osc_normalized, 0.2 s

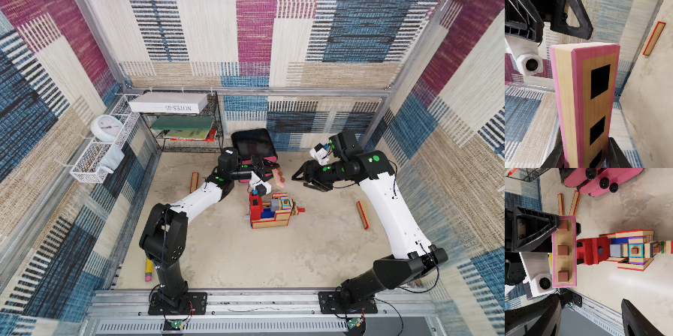R 313 -124 321, 27 62 -74, -1 -77 -64, 57. L 390 -47 284, 14 -99 -6, -18 3 -98, 32. Camera -105 47 911, 63 -1 -78, -1 -100 1

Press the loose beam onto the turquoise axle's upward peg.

[-0.003, -0.004, 0.001, 0.000, 0.000, 0.000, -0.28, -0.023, -0.069, -0.064, 0.000, -0.026, -0.052, 1.00]
